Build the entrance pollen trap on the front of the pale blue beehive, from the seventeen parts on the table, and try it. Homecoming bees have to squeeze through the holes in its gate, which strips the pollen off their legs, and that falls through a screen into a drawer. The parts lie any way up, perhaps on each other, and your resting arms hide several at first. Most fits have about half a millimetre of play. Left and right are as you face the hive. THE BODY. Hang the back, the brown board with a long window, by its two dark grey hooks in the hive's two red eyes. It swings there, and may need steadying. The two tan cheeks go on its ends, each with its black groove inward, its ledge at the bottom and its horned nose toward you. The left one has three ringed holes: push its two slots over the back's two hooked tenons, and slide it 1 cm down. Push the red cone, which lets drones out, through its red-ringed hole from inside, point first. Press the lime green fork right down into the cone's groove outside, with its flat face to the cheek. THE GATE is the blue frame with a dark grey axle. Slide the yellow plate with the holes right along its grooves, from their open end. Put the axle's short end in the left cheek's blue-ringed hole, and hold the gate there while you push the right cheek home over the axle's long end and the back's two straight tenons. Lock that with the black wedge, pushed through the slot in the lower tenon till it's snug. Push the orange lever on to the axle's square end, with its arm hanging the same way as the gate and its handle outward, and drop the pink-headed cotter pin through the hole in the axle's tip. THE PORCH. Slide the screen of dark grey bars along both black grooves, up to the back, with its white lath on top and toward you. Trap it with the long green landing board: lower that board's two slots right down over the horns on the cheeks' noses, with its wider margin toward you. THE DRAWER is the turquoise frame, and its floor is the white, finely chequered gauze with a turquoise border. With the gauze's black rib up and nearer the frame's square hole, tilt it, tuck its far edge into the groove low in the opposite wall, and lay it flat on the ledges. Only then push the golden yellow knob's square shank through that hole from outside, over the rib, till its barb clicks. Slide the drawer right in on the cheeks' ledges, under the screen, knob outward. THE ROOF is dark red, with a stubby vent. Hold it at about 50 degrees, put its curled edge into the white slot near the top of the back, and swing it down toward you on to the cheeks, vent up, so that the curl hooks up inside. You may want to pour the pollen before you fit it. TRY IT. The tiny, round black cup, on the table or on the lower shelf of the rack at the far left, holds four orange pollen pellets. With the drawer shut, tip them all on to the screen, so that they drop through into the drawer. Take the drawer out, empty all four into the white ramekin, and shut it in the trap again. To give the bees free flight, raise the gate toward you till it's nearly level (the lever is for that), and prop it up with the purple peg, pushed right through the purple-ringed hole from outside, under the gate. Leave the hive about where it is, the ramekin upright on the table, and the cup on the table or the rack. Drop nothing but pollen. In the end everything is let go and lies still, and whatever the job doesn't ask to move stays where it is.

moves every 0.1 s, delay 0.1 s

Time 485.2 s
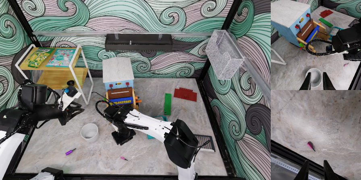C550 R484703325494599491580510559026 L445644342561560552561507421021

R500511484497474484500
R500511484497474484500
R502512483497474484500
R504511483497474484500
R508507487497481486500
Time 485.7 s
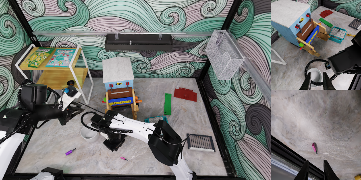C550 R478708320507599490558504581026 L445644342561560553561507421021

R511506489497484487500
R512505491497486487500
R512506491498487487500
R513507491498490488500
R516508492498493490500
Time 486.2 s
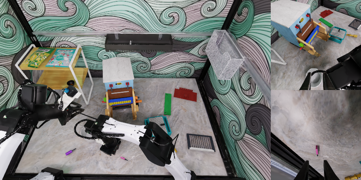C550 R476711317515598490544503590026 L445644342561560552561507421021

R517507494498495491500
R517506496499497491500
R517507496499497491500
R516508496499498492500
R516508496499498492500
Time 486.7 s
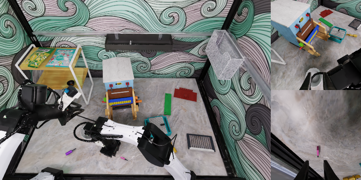C550 R477713317516598490542503591026 L445645342561560552561507421021

R516506496499498492500
R514503497499498492500
R514502497499498492500
R515502496499499492500
R515502497499499492500
R514502496499499492500
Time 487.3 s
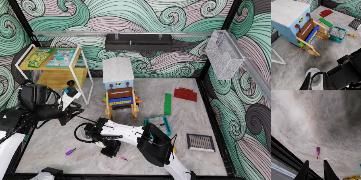C550 R477713317517598490541502591026 L445645342561560552561507421021

R512502496499499493500
R509501497499499495500
R505499498
R502499499
hold
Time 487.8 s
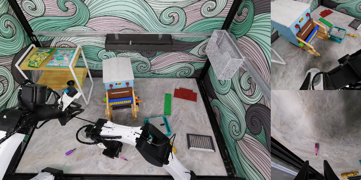C550 R481714316524597489540500592026 L445645342561560552561507421021

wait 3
R500505500
R501510500
R502516499
R500518500
R497517501501500503500
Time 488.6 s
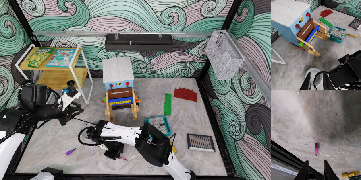C550 R483718315526596488540500592026 L445645342561560552561507421021

R495513502502500504500
R494511503502500504500
R495510502501500504500
R495510502501500503500
R495509502501500503500
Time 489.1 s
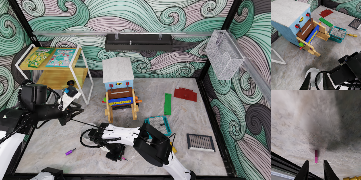C550 R484722314526596488540500592026 L445645342561560552561507421021

R495509502501500503500
R497509501
R497507501
R496505502
R495503502
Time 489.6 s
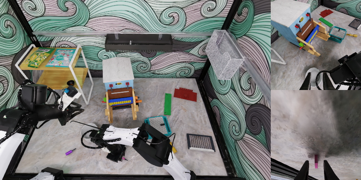C550 R484724314525596489540500592026 L445645342561560552561507421021

R495503502
R496502502
R496502502
R497502501
R498502501
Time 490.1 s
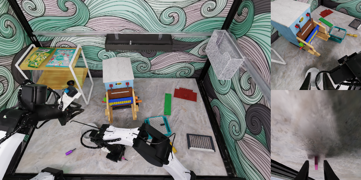C550 R483724315524597489540500592026 L445645342561560552561507421021

hold
hold
hold
hold
R500500500500500500474
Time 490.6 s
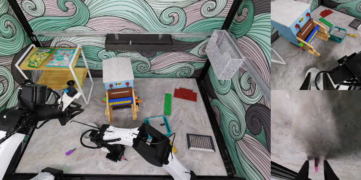C550 R483725315523597490540500592026 L445645342561560552561507421021

R500500500500500500474
R500500500500500500491
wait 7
R500495500
R500491500
R500480500
R500470500
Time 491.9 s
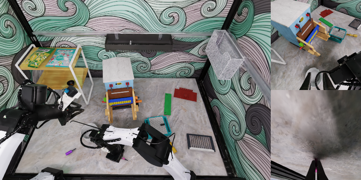C550 R483725315523597489540501592004 L445645342561560552561507421021

R500466500
R500466500
R502472499
R501475500
R500478500
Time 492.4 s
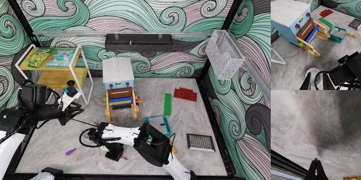C550 R483720314526596488540501592004 L445645342561560552561507421021

R499478501
R498479501501500503497
R498479501501500503497
R497482501501500503497
R499488500
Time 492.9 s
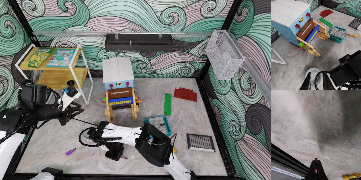C550 R483716315524597489540501592004 L445645342561560552561507421021

R501496499
hold
R500502500
R500503500
R500503500
R499503500
R499502500
R499502500
R500502500
R499502500
R499502500
R499498506502501503497 L504498505501503500500
R498494513505502506497 L508497511501506501500
R497487525509504511497 L515495523502513501500
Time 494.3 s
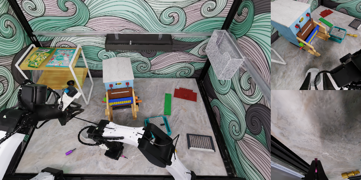C550 R483715315522597490540501592004 L445644343561560552561507421021

R498478536513506516497 L521496531502518502500
R497478533512505514497 L519498523502517501500
R497475534513505515497 L520499521503518500500
R497476534514505515497 L522498520504520499500
R499480530513504513497 L521494519505518498500
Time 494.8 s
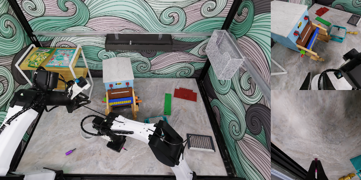C550 R483708325507600499546497589004 L451645357566563542547509412021

R500475535515506514497 L523502522503519497500
R499472537516506515497 L524506522503521497500
R500475533515506513497 L523503520503519496500
R502471535516506514497 L520504514503517496500
R503468537518507515497 L517504507502515496500
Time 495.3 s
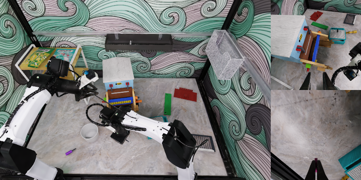C550 R485700335494599513553492584004 L457649369573561531530511405021

R503472533516506513497 L515500503502512496500
R504467535518507514497 L512498499501509496500
R504465536519508514497 L509499494499507497500
R505469532517507513497 L508497492499505497500
R507464534518508514497 L508498492499505497500
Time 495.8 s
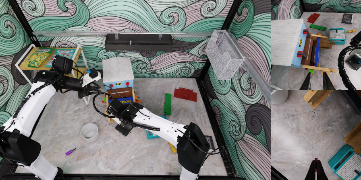C550 R489691345483594528561487578004 L459649372575560528524514404021

R509461535519508514497 L507499492498504497500
R508464532518508513497 L506499493498504497500
R510460532520508513497 L505500494498503498500
R511458532521509514497 L504501495498503498500
R511461530519509513497 L503501496
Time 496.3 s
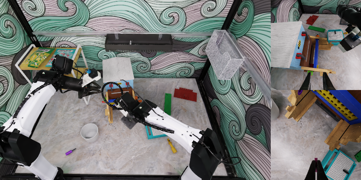C550 R495681353476587544569483570004 L460648371577558525522513403021

R513457531521510513497 L502501498
R515454531522510514497 L501502499
R514459528520509513497
R512459533522511514497
R508461537524512515497
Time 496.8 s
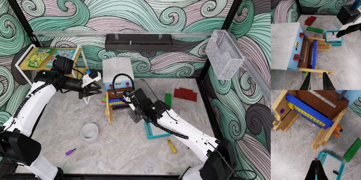C550 R502671360473576560578480560004 L460648370578558524521512403021

R502470543525514517497
R498474548526516519497
R495474548527517522497
R495473548527517523497
R497474545526517524497
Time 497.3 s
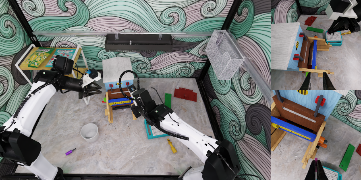C550 R503671373474557578588480543004 L460648370578558524521512403021

R499474541525517524497
R502472536525517524497
R505470532525516524497
R505470525520513520497
R506472522519512519497
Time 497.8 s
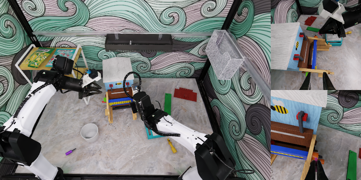C550 R503672381478541589595488529004 L460648370578558524521512403021

R506473519518511519497
R506478515516509516497
R506483512513507513497
R504483511512506511497
R503485509511505511497
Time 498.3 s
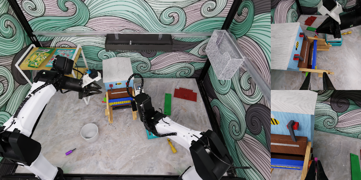C550 R504671384481532593597494523004 L460648370578558524521512403021

R503488508509505510497
R503489507508505509497
R502486507508504509497
R502485507508504508497
R502485506508504508497
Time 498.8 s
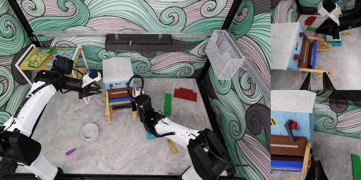C550 R504672384481530593598495521004 L460648370578558524521512403021

R503484506508504508497
R503484506508504508497
R503485506508504508497
R502485505507503507497
R501486504506502506497
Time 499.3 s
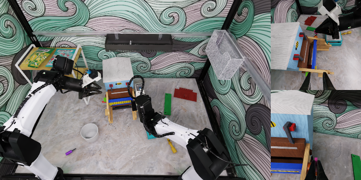C550 R505672385482527595598497519004 L460648370578558524521512403021

R500487504505501505497
R500491503504501503497
R500495501
hold
hold
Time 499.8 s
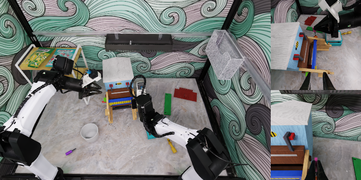C550 R505668386483521596598501517004 L460648370578558524521512403021

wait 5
R498503499
R498504499
R498505499501500499497
R498505500
R498503500
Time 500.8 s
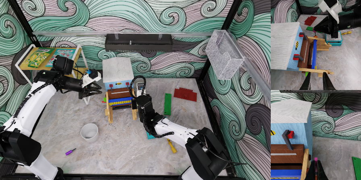C550 R505670386484522596599500517004 L460648370578558524521512403021

R498499501
R498496500
R498496500
R498497500
R498497499
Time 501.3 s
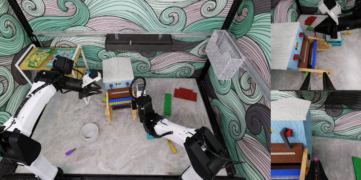C550 R505671386484522596599500516004 L460648370578558524521512403021

R498498499
R498498499
hold
hold
hold
